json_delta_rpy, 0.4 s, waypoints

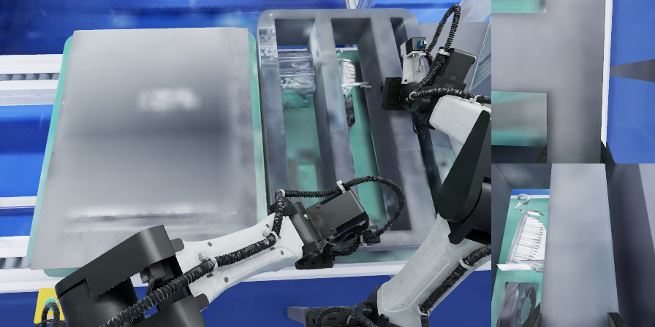R 506 -377 34, 69 1 -72, 1 -100 -1, 44. L 158 -165 18, 4 -36 -93, -100 -1 -4, 30. Camera 62 0 713, 36 -4 -93, -4 -100 2

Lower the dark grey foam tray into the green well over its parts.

{"right": {"position": {"x": -7.4, "y": -0.7, "z": -47.4}, "rotation": {"roll": -0.2, "pitch": 1.8, "yaw": -0.5}, "grip": 0.00}, "left": {"position": {"x": -6.4, "y": 1.8, "z": -38.6}, "rotation": {"roll": 0.9, "pitch": 1.8, "yaw": 0.0}, "grip": 0.00}}
